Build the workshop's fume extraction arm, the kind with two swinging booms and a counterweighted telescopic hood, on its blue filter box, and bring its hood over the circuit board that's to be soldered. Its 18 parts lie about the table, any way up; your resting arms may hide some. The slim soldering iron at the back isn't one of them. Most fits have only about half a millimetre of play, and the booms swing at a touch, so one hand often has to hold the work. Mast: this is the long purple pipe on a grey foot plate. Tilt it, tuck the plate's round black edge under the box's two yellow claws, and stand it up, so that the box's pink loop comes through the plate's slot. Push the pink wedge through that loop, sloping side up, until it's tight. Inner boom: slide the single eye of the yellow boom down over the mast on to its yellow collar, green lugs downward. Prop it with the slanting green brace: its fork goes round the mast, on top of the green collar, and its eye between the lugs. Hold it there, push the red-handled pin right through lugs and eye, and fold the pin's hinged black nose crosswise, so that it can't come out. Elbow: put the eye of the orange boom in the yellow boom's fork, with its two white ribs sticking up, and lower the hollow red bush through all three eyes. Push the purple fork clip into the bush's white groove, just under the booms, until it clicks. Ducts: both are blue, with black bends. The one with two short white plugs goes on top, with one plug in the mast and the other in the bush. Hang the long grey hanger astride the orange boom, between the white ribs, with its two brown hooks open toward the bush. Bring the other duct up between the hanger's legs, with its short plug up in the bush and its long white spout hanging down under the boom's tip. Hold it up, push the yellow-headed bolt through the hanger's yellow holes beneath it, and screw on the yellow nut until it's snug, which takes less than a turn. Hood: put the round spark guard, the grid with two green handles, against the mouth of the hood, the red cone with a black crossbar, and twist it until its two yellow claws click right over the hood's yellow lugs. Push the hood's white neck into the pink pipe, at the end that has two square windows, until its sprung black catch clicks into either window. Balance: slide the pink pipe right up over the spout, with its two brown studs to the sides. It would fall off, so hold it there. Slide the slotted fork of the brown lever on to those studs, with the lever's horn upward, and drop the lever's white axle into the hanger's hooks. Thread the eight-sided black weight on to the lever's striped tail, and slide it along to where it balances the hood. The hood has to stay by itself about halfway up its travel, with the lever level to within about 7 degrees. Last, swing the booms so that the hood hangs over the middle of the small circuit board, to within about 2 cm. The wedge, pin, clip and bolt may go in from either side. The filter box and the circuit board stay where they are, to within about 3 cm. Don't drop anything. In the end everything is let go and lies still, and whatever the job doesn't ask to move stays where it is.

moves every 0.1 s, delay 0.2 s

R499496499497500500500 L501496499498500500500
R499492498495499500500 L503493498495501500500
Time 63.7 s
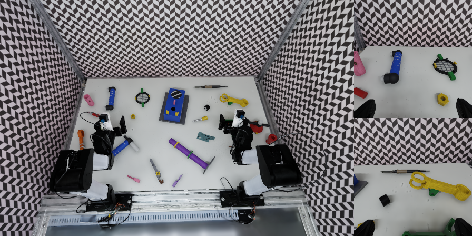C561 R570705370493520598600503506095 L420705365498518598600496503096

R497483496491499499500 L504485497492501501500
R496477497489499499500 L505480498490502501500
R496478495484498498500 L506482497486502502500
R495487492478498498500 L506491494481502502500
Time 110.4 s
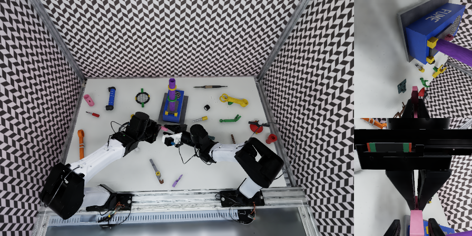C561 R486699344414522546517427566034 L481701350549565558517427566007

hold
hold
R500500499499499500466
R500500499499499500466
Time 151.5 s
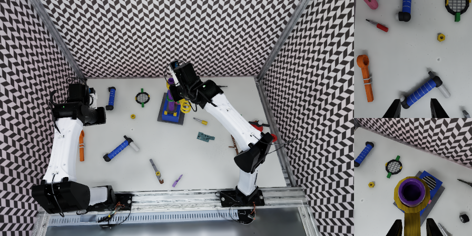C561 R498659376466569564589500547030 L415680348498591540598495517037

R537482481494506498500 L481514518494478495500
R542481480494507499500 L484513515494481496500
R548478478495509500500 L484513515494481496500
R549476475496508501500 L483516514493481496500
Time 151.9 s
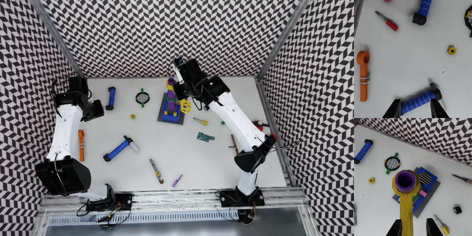C561 R504655373470572562590499545030 L409685356495594534592492538037

R548476473496508501500 L483518512493482496500
R548483474496508501530 L483520512493482496500
R547490475495508500530 L484520512493482496500
R546495475494507500515 L484521512493482497500
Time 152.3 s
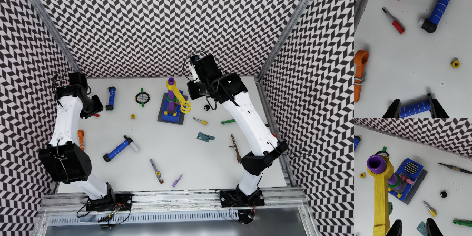C561 R517650369476575561593499538030 L405689361494596529585490551037

R545502475493507500500 L484522512492482497500
R544508475493507500500 L484524511492482496500
R543510475493507499500 L483524512492481496500
R542512477494506499500 L483526510491481496500
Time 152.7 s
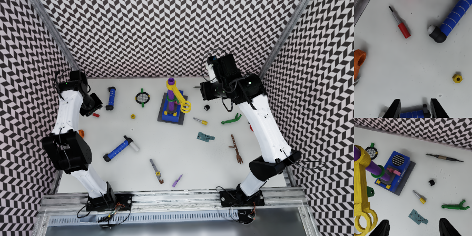C561 R532647365481578560596501529059 L401696366494597523576489564037

R540513478495505500500 L484527510491482496500
R539517478495505500500 L485528510491482496500
R536519479496504500500 L485529509491482495500
R534520482497504500500 L486530509491482495500
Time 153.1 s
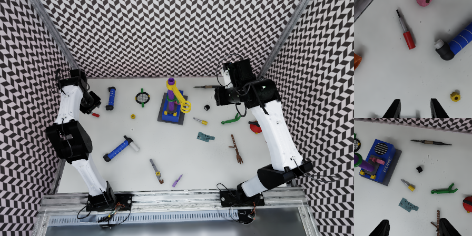C561 R548652359489583555598501518059 L395704373495599516562490578037

R533520484498503500500 L486531508491482495500
R531521487499503500500 L488533507490482494500
R529523488500503500500 L489534507490482494500
R526522489501502500500 L490533505490483494500
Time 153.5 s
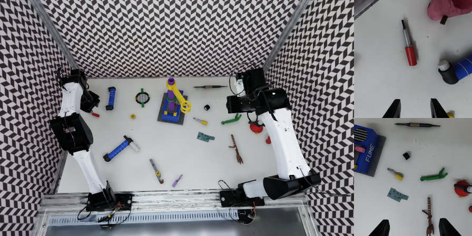C561 R561660353495587549599500511059 L390713379496599511548492587037

R517514493 L494526499491486495500
R514510496503500500500 L498516493492491495500
R511509497503499500500 L501508489493494496500
R512512496502500500500 L501504490495497497500
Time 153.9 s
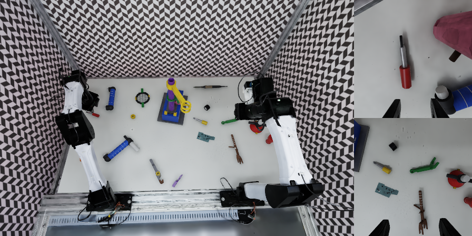C561 R570668349498589546600500506059 L386721384498600507536494593037

R510511496501500500500 L501505490495497498500
R508508497 L500506490495498498500
R506505497 L500506490494498498500
R505505496502500501500 L500506491495498498500
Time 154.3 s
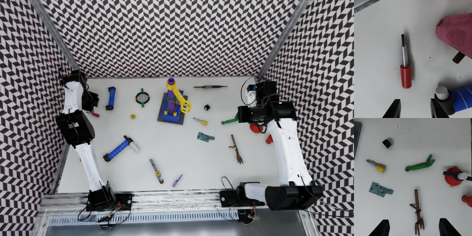C561 R574672349499589545600499504059 L386721384499600506533495594037

R504504496 L500506494496499499500
R505505496 L501504496
R505506497 L501502498
R503503497
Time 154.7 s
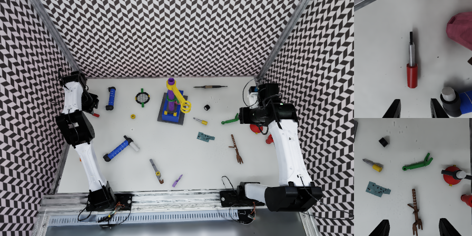C561 R577674348499589545600499503059 L386722382501600502532498595037

R500501498
R499499499
R499500498
R499500498
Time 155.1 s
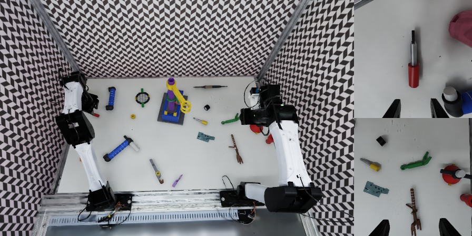C561 R578675348499589545600500503059 L387722382501600501532498595037

R499500498
R499499498
hold
hold
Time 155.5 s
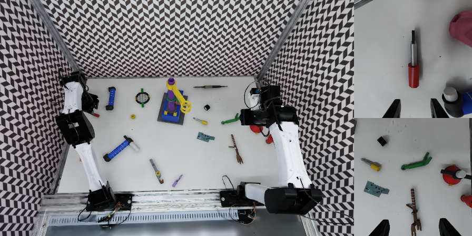C561 R578675347498589546600500504059 L387722382501600501532498595037

hold
hold
hold
hold
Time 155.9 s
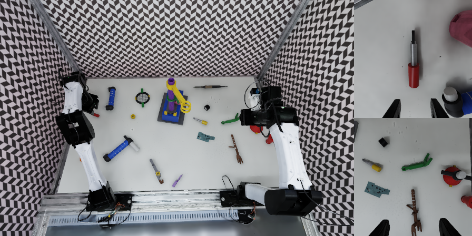C561 R578675347498588547600500504059 L387722382501600501532499595037

L501507500
L501513500
L502518500
L501516502
L500509504503500501500
L500506506504500501500
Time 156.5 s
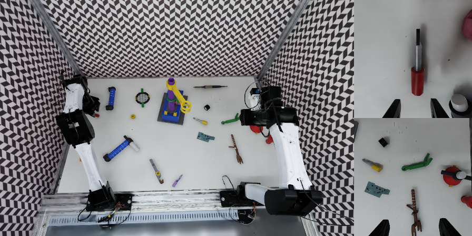C561 R578675347498588547600500504059 L387728380502600499532501595037

L500504506504500502500
L500503506504500501500
L500501505503500501500
L500500506504500501500
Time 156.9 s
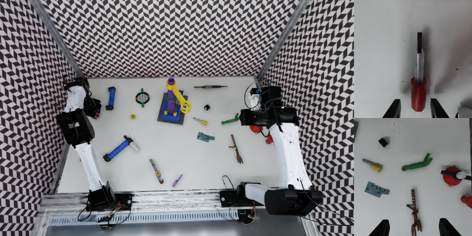C561 R578675347498588547600500504059 L387732380502600499532501595037

L500501504503500501500
L501503503
L501500503
L501500502
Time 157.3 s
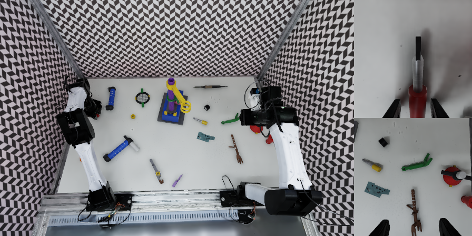C561 R578675347498588547600500504059 L387734381502600500532500595037

L501500502
L501500502
L501500502
L501500502
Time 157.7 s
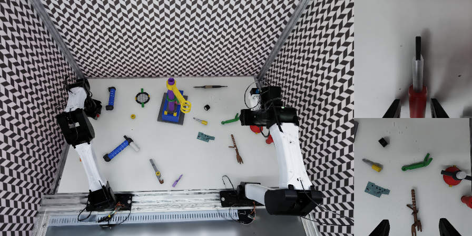C561 R578675347498588547600500504059 L387734381502600500532500595037

L501500502
L501499502
L501499502
L501499502
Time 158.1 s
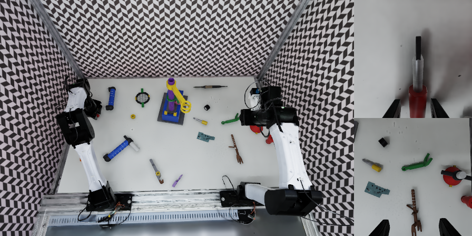C561 R578675347498588547600500504059 L387734381501600500532499595037

L501500502
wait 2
L501499502501500500464
L501499502501500500464
L501497500500500500485
L501497499500500500486
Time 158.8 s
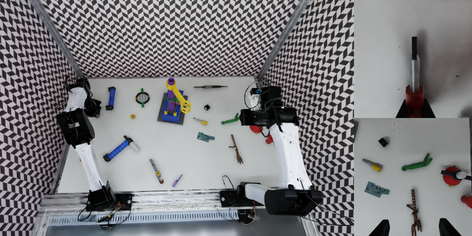C561 R578675347498588547600500504059 L387734381500600501531499595016

L501497499500500499486
L501497500
L501497500
L501497499
L501497500
L501497500
L500497499
L500497499
L500497500
L500497500
L500497501
L500497501
L499497501
L498497500
L498498499
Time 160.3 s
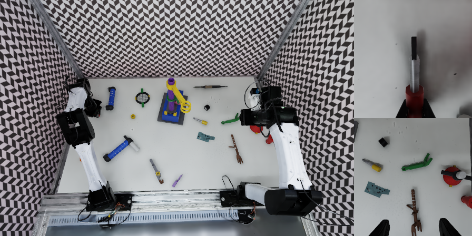C561 R578675347498588547600500504059 L388734382502600502531498595016

L498499498
L498499498
L498492498
L498485499
L510478496500502502490
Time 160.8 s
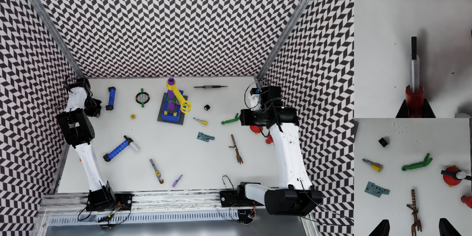C561 R578675347498588547600500504059 L388734382502600502531497595016

L522475492500504502490
L534476486499506501490
L542476484500506501490
L543479484500506501490
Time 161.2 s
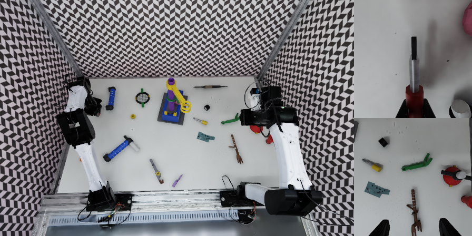C561 R578675347498588547600500504059 L391730381502600501534498594016

L530486488501503502490
L529490490501503502490
L531492489502503502490
L536491487502504502490
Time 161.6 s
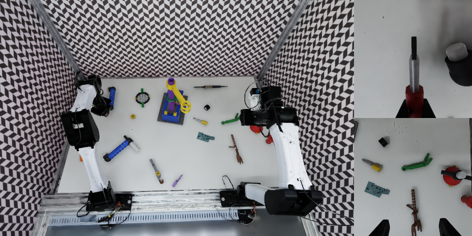C561 R578675347498588547600500504059 L405724377502600500541499591016

L529490491503503502490
L530491493503503502490
L531495492503503502490
L536498488502504502490
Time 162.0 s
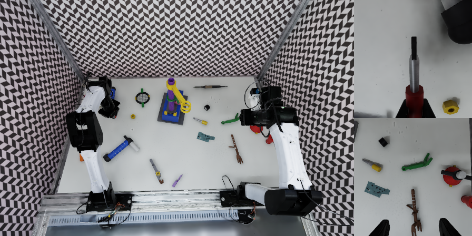C561 R578675347498588547600500504059 L417723374502600499547500588016

L529497490502503502490
L531497491503503501490
L531499491503503501490
L536501488503503501490
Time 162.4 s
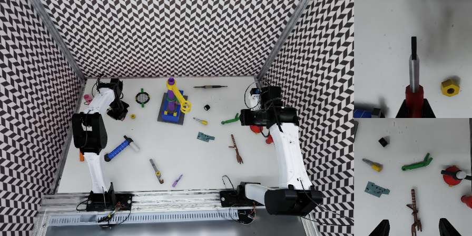C561 R578675347498588547600500504059 L428723371501600499553500585016

L529501491503503501490
L531502491503503501490
L531504492503503501490
L532506490503503501490
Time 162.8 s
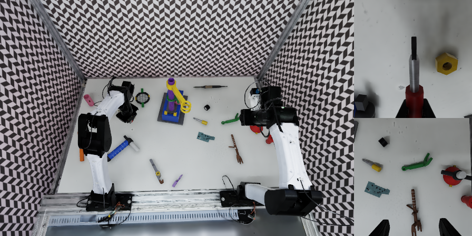C561 R578675347498588547600500504059 L440724367501600499558500582016

L528505491503502501490
L524504492503502501490
L518503495503501501490
L515504496
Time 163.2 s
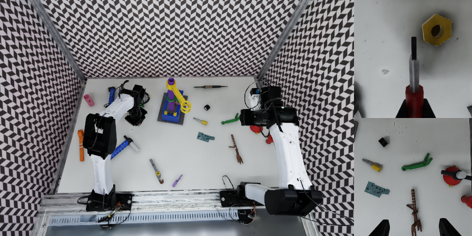C561 R578675347498588547600500504059 L451727364501600499562500578016

L513504495
L511505495502500502490
L508506495
L506506496501500502490
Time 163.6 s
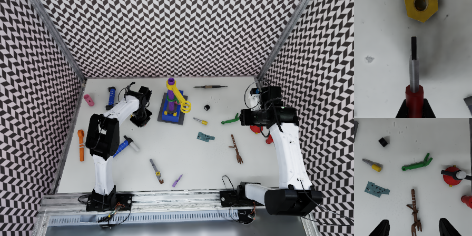C561 R578675347498588547600500504059 L456728364501600500563499577016

L505506496
L505507495500500502490
L505508495
L503508496
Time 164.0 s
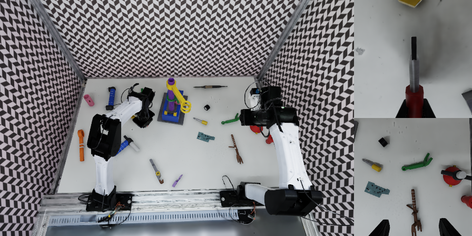C561 R578675347498588547600500504059 L460728363501600501564498577016

L500508497
L498508497
L497508497
L497508497
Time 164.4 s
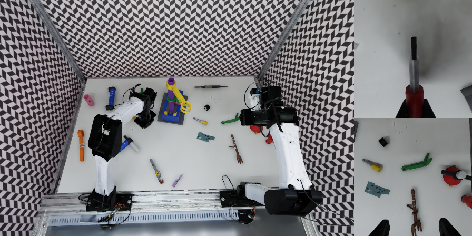C561 R578675347498588547600500504059 L461728363502600501565498576016

L497507497
L499505498
L499504499
L500503499
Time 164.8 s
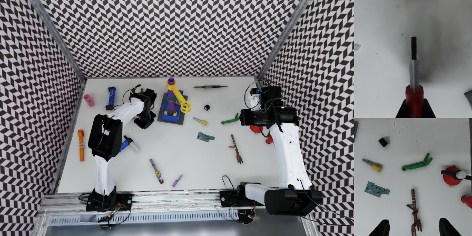C561 R578675347498588547600500504059 L461729362500600501564499577016

L499503499
L500502499
L500502499
hold
hold
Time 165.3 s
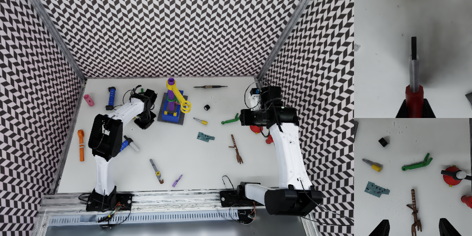C561 R578675347498588547600500504059 L461730362500600501564499577016

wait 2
L500502499
L500505499
L500507500
L500507501
L500507502
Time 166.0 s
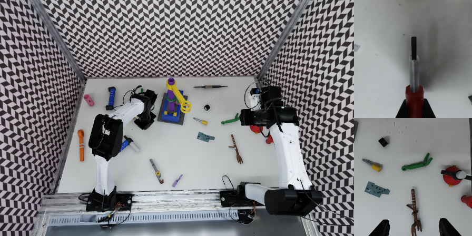C561 R578675347498588547600500504059 L460731362499600501564500577016

L500506502
L500504502
L500502502
L500501502
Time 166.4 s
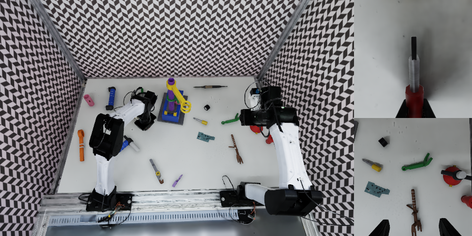C561 R578675347498588547600500504059 L460733361499600500564500577016

hold
hold
L500499500
L500498499
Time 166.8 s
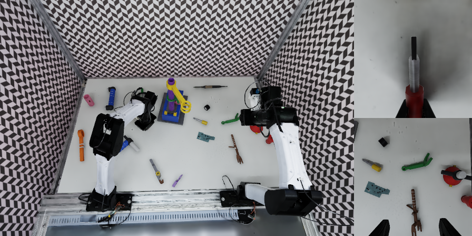C561 R578675347498588547600500504059 L461733362499600501564500577016

L500498499500501499514
L501498499500501499514
L501497499501501499513
L501497500
L501496500
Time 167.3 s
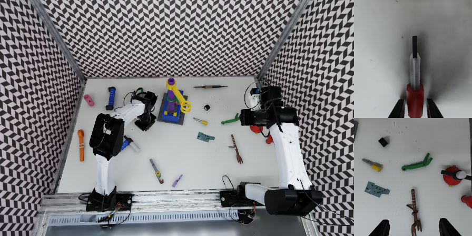C561 R578675347498588547600500504059 L460734362499600501564500577028

L502495501
L502495501
L502495502
L502495501
L501495501
L501495501
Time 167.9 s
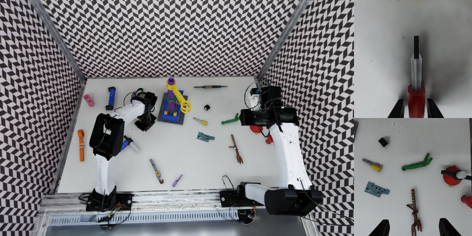C561 R578675347498588547600500504059 L460734361499600501564500577029

L501495501
L501496501
L501497500
hold
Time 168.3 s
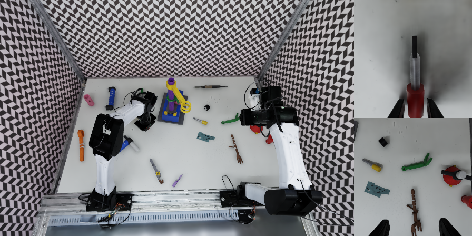C561 R578675347498588547600500504059 L460734362500600501565499576029

hold
hold
hold
R499506503499505502468 L500497500
R499512506499510504468 L500495500
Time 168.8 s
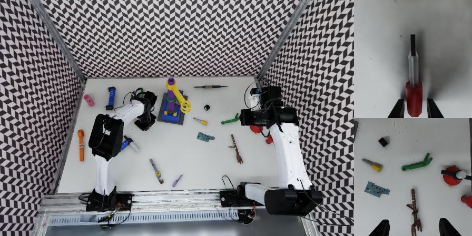C561 R578675347498588547600500504059 L461733362500600502565498576029

R499521510498516508484 L500491500
R499525515499521510500 L500487500
R498526519500524511500 L500483501
R498524521501525511500 L501481502
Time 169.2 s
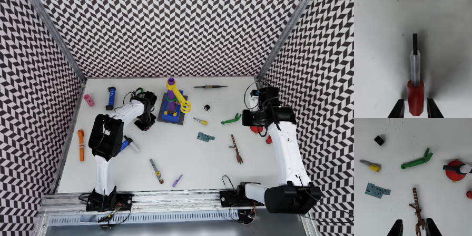C561 R578680348498590543600505494028 L460733361500600501565499576029

R498523522502526511500 L497480502501501501500
R499523522503527511500 L493480500502502501500
R499523522503526511500 L484474496504507503500
R499522521502526511500 L475468493507512504500
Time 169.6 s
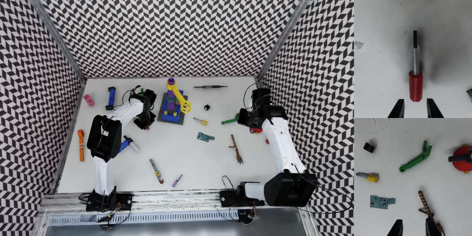C561 R577689351498592539596513474028 L460729361500600502565498576029

R499514518503520508500 L476475492505511505500
R498513517503518508500 L470476491506512506500
R498514516503518508500 L468478492506514507500
R498515516502517507500 L468480490506514508500
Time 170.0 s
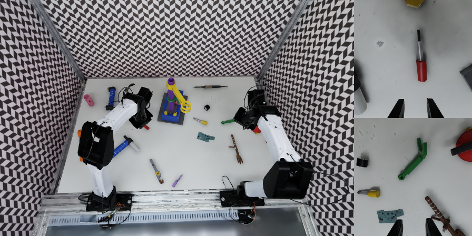C561 R577697355498593538583522449028 L457718359501600509572493569029

R497518515501517508500 L468474493508515508532
R497518516501518509500 L468472493508516508532
R497516515502517508500 L469476493507514508516
R496517515502517509500 L468475493507515508500
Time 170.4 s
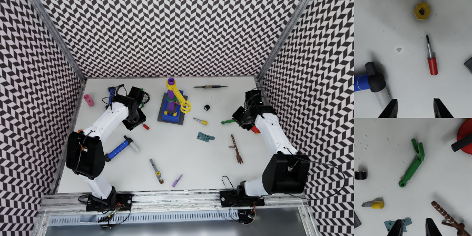C561 R577702358498593537573526437028 L450710355499599516580491560044

R496518515502518509500 L467475492507516508500
R496517515501516509500 L469478492506515508500
R496518515501517509500 L469476492507516508500
R496518515501518509500 L469475492507517508500
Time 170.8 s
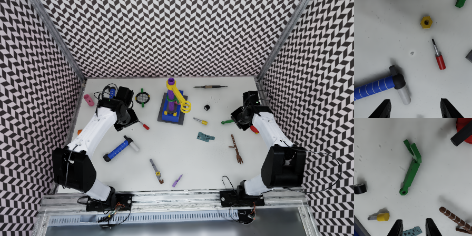C561 R577709362497593536557531424028 L441699351497597525589490545060

R496517514501517509500 L472477493506516507500
R496518514501517509500 L472475492506516507500
R496518514501517509500 L475477492506517507500
R497517513501516508500 L477478493505516506500
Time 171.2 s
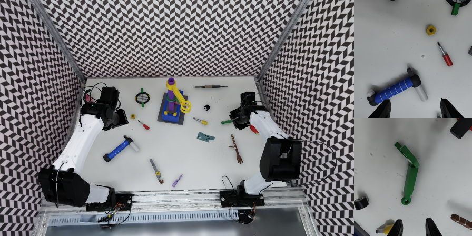C561 R576715365496594535541533415028 L432690347496594535595492531060

R497512510501512506500 L485485497504512504500
R498506507501507504500 L488488499503511503500
R498501505502504503500 L490488501503510502500
R498500504 L489485501504509502500
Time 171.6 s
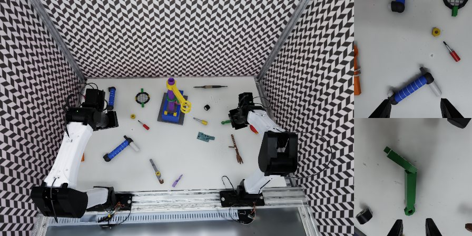C561 R576720368495594534527534410028 L425683344496592540598496519060

R498501503 L491484502505508501500
R498501502 L494484504505507501500
R499501501 L494485506505506501500
L495486506505506501500
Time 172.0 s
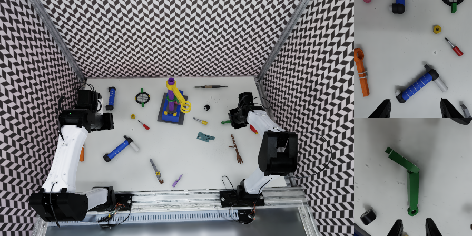C561 R575720369494593536524536410028 L421681341497591541599498511060

L494486506505505500500
L494486506505505500500
L495487507505503500500
L498489508504503500500
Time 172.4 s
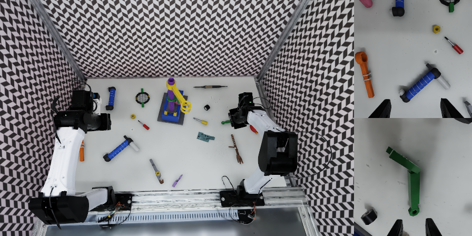C561 R575720369494593536523536410028 L420679341498591542600499507060

L499491508504502500500
L499492508504501500500
L498493508504500499500
L498493508504500499500
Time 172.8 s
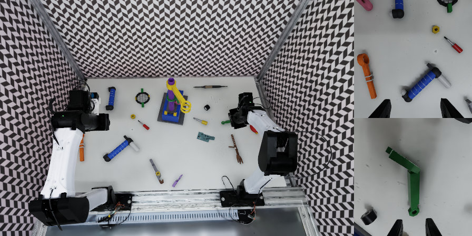C561 R575720369494593536523536410028 L419677340499590543600499504060

L499493508503500499500
L500494508503500500500
L500497507
L500501505
